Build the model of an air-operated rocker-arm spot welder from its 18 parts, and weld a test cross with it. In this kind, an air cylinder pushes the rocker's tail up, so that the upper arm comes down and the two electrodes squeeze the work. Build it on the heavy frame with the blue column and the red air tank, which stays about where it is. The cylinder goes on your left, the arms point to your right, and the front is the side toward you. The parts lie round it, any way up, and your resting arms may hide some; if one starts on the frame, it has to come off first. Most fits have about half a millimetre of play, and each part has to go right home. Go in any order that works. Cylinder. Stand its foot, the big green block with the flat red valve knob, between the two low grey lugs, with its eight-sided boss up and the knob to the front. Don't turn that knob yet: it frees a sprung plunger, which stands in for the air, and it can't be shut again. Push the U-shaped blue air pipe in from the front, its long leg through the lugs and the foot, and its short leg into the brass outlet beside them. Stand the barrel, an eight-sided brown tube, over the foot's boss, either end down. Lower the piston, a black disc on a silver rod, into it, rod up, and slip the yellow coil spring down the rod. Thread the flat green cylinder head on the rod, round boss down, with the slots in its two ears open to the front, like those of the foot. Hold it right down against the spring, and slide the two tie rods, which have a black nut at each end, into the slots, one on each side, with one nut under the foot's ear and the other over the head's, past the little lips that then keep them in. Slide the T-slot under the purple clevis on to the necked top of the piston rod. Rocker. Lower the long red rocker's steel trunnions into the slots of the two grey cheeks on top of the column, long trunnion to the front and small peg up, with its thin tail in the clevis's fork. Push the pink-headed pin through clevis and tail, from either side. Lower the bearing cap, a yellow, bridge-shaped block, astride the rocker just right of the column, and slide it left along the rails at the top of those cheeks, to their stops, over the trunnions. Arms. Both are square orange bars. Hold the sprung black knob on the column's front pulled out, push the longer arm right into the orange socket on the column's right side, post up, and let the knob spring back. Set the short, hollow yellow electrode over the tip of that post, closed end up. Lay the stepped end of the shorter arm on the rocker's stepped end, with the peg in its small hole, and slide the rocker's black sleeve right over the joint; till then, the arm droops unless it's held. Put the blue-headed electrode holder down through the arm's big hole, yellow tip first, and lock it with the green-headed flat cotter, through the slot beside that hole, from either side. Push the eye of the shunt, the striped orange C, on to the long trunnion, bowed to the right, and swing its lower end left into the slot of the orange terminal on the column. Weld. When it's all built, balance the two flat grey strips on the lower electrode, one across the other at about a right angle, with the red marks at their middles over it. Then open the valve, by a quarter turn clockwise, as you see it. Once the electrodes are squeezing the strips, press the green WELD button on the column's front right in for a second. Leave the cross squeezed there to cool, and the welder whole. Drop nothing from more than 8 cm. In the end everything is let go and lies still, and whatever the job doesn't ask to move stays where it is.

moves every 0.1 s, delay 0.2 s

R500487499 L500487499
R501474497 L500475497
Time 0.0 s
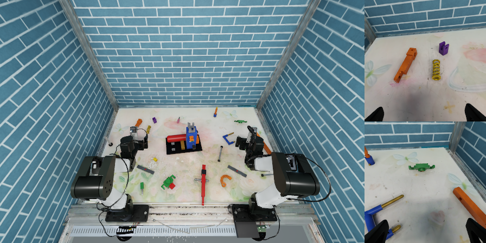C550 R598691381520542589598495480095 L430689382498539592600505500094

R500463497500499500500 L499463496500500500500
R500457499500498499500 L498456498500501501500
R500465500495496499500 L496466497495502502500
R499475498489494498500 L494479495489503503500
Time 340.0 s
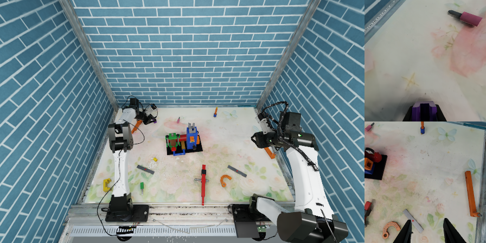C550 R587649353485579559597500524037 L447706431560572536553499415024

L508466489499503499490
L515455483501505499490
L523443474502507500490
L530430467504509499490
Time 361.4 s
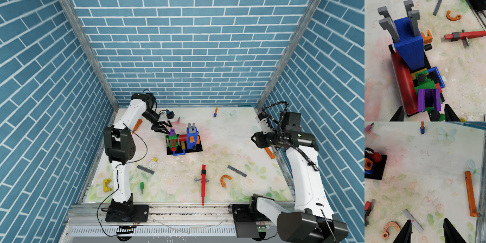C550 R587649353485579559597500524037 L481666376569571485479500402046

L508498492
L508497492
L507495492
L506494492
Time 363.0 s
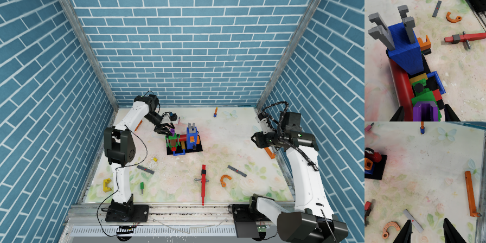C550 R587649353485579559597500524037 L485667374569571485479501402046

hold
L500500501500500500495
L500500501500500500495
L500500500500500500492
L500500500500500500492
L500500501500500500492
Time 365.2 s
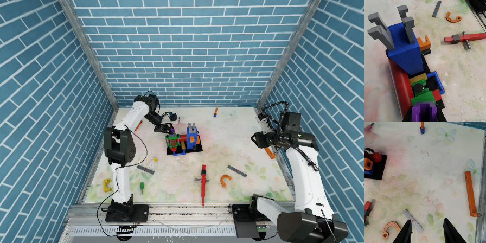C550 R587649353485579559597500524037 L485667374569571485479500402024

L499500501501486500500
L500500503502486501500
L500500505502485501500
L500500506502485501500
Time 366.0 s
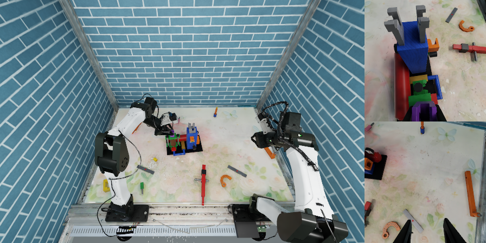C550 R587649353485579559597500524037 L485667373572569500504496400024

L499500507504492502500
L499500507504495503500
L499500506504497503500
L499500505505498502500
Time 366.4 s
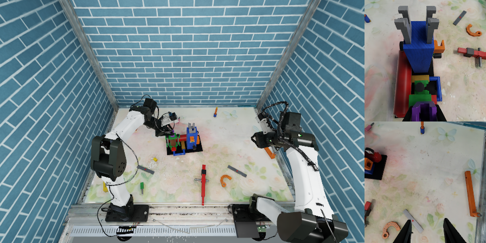C550 R587649353485579559597500524037 L485667373572570506513496401024

L499500504505499502500
L499500503504499502500
L499500502503499502500
hold
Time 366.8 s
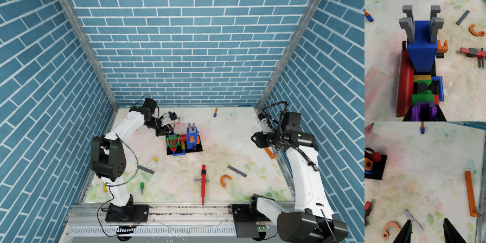C550 R587649353485579559597500524037 L485667374571570509514498401024

hold
hold
hold
hold
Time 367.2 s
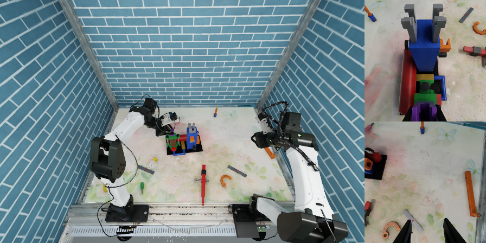C550 R587649353485579559597500524037 L485667375570571510514500401024

L500500499500500500532
L500500499500500500532
L500500500500500500519
hold
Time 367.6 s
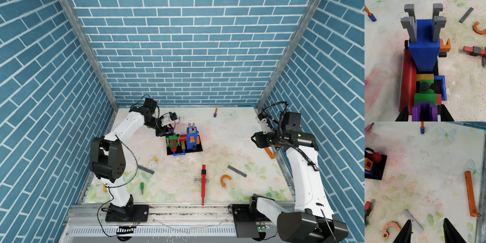C550 R587649353485579559597500524037 L485667375570571510514500401045

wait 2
L499498500
L497496500
L496494500
L495492500
L492483500
L489475500
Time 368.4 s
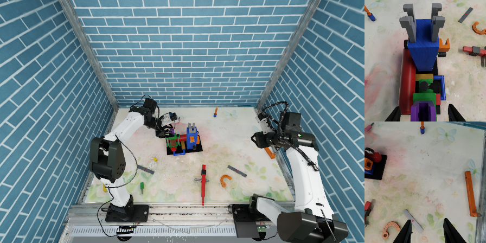C550 R587649353485579559597500524037 L485667374570571510514500401055

L485471499
L483471497
L486477495
L491482494
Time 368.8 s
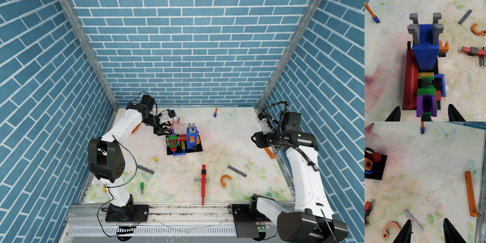C550 R587649353485579559597500524037 L482661375569571511515501401055

L495489494
L497493495
L498493497
L498492499
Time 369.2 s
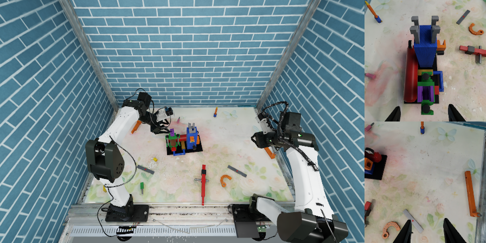C550 R587649353485579559597500524037 L479657374568572511515500401055

L498492499
L498492500
L499493500
L501495499
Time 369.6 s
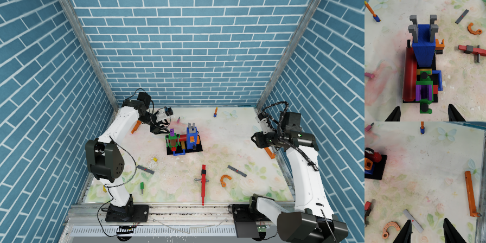C550 R587649353485579559597500524037 L479657374568572510515500401055

L501497499
L501498499
hold
hold
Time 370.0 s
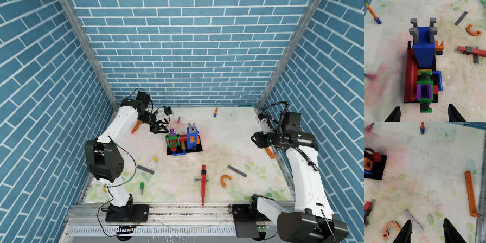C550 R587649353485579559597500524037 L479656374569571510514500401055

hold
hold
R508505503496500496505 L491500502498493502500
R517510507492500493505 L482500504497487504500
R527514515488501491500 L477499503497484505500
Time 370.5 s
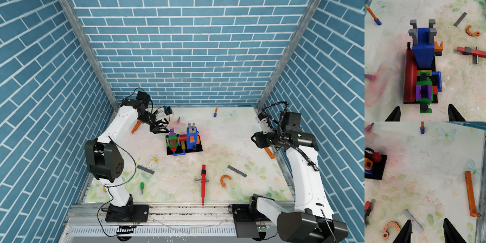C550 R588650353485579559597500524039 L479655373570571510514500401055

R533516519486501491500 L476503501496484506500
R530514516487501492500 L480507501496487506500
R529516515487500493500 L481510502496487506500
R529517513486500493500 L480512502496487506500
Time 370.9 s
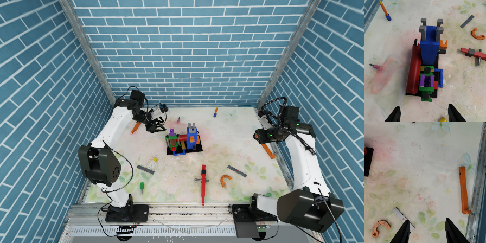C550 R597655361492587549597496523042 L473651373567572518527500404055

R527516512487499494500 L481511501496488506500
R528520511487499495500 L475507500497485506500
R528523509486499495500 L469506498497481506500
R525520507487499496500 L468507497496481506500
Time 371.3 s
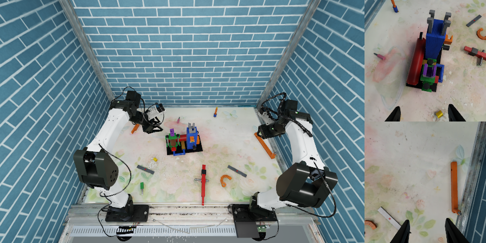C550 R604660367496592540597494523042 L469651372564574523535498406055

R526524506486499496500 L467505497497479506500
R527526505485498496500 L467507498496479506500
R525524503486499497500 L469510497496480506500
R525528501485498497500 L468509497496479505500
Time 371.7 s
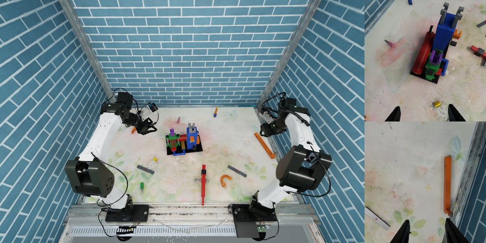C550 R613667372499596529597494524042 L460649370558575532550498414055

R525529499485498498500 L467509496496478505500
R523526498486498498500 L469509497497479505500
R524529499487498498500 L469509497498479505500
R524530499488498498500 L469509496498479504500
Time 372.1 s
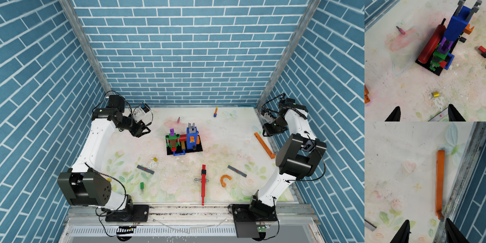C550 R623677376502599517597494525042 L451648366548577541567497426055

R524529501489498498500 L469509497497479504500
R520534498488499500500 L468509496498477504500
R515537496489500502500 L468509494498477504500
R510534494490501503500 L470511494498479504500
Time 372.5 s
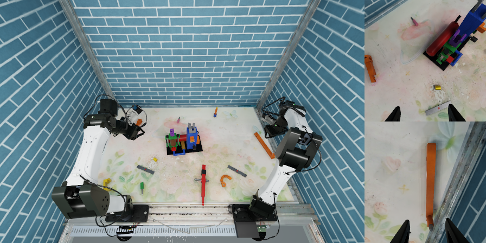C550 R630687379503600509596495526042 L443647362539578549579498439055

R506522494493500502500 L470509495499478503500
R503509495495500501500 L471510496499479503500
R501501495497499500500 L472511497498480503500
R500500495497499500500 L477509500499484503500
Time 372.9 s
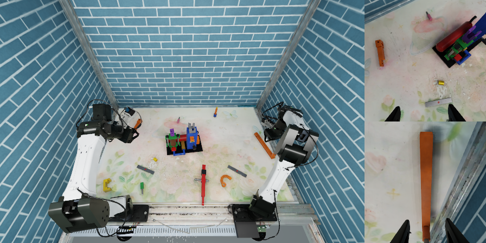C550 R632695378501600503597499525042 L437647358531578554588498453055

R499502493496499501500 L480510501499486503500
R499502492496499501500 L483511500499489503500
R499502493496500501500 L484510500499490503500
R499502494497500501500 L484509500500491503500
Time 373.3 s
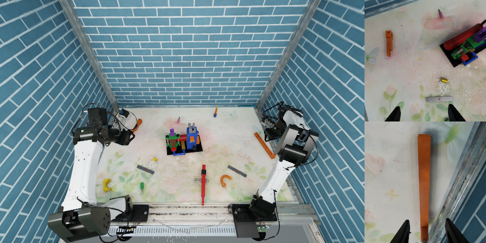C550 R633695379501600504597498526042 L433647355524579557593498465055

R499502495497500501500 L485509500499491503500
R499502496 L485510499499491503500
R499501497 L486510501499492503500
L487511502499493503500
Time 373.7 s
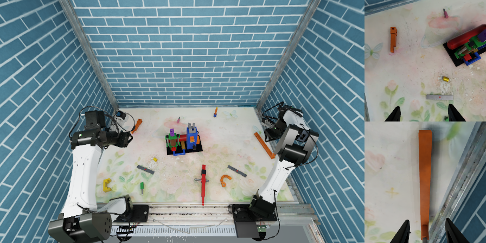C550 R633695378501600501596499526042 L431647353521578559595498470055

L489510505499494503500
L490510506498495503500
L490509507498496503500
L491509507499496503500
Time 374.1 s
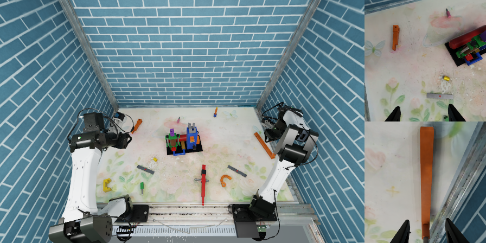C550 R633695377500600500596499526042 L430647351519578560596498473055

L492509507499496502500
L494507506499497502500
L496503504
L499500502
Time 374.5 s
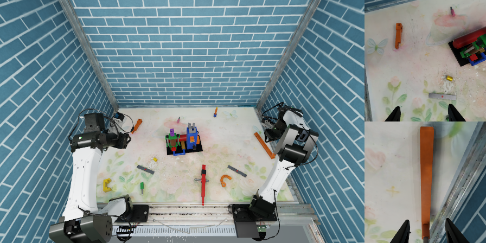C550 R633695377500600500596499526042 L428649352516579560597499475055

L501499500
L501500500
hold
hold
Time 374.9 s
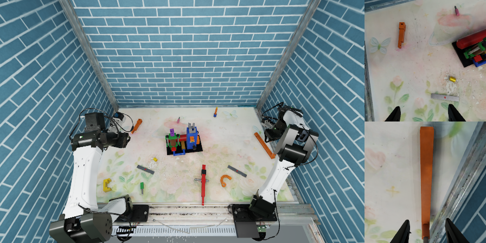C550 R633695377500600500596500526042 L427649353514579560597501477055

R500510499 L502500499
R500519498
R500527497
R501528499
R502521503
R502519504
R502518504
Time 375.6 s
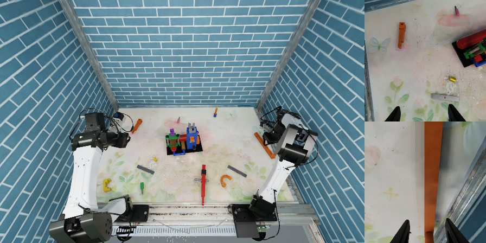C550 R632702375499600498597501526042 L427649353514579560597501477055

R501519503
R500516502
R500515502
R500514501
